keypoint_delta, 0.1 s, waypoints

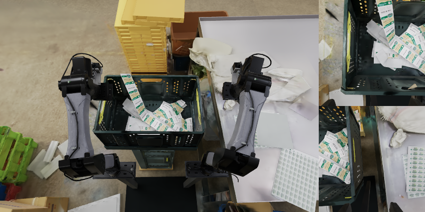R 300 668 425, 4 90 43, 100 0 -9, 44. L -254 665 425, 2 90 44, 100 -2 0, 81. Camera 1008, -1 88 48, 100 1 0

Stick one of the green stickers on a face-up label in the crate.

R538528486521505493489507484 L538511486500495508509503499
